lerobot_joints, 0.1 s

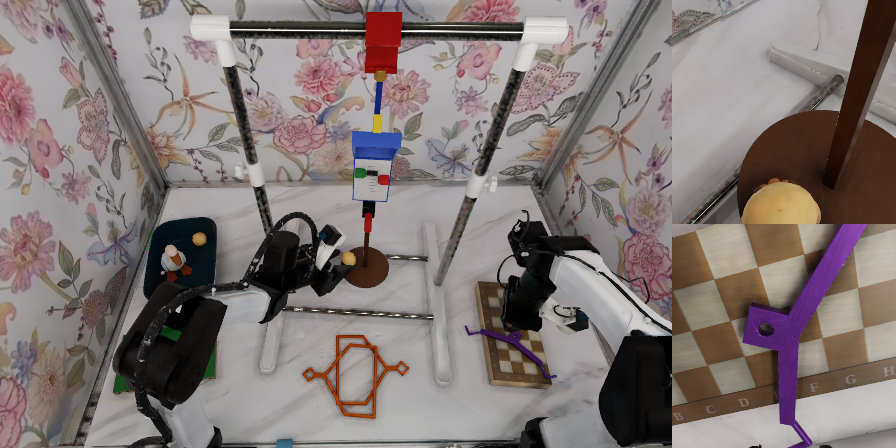R joints 1 85 63 -68 1 112, 244 -301 109, -1 0 -100, -93 36 0, 25. L joints -24 101 47 28 29 12, 387 44 127, 53 -76 -39, -82 -57 1, 50. Camera -129 59 887, 64 0 -77, -1 -100 0
{"right_j1.pos": 1.3, "right_j2.pos": 85.3, "right_j3.pos": 62.7, "right_j4.pos": -68.3, "right_j5.pos": 0.6, "right_j6.pos": 112.0, "right_grip.pos": 27, "left_j1.pos": -24.0, "left_j2.pos": 100.9, "left_j3.pos": 46.7, "left_j4.pos": 27.5, "left_j5.pos": 28.6, "left_j6.pos": 11.9, "left_grip.pos": 53}

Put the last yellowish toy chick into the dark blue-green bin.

{"right_j1.pos": 1.3, "right_j2.pos": 85.3, "right_j3.pos": 62.7, "right_j4.pos": -68.3, "right_j5.pos": 0.6, "right_j6.pos": 112.0, "right_grip.pos": 27, "left_j1.pos": -24.8, "left_j2.pos": 104.0, "left_j3.pos": 48.0, "left_j4.pos": 30.1, "left_j5.pos": 27.4, "left_j6.pos": 11.2, "left_grip.pos": 54}
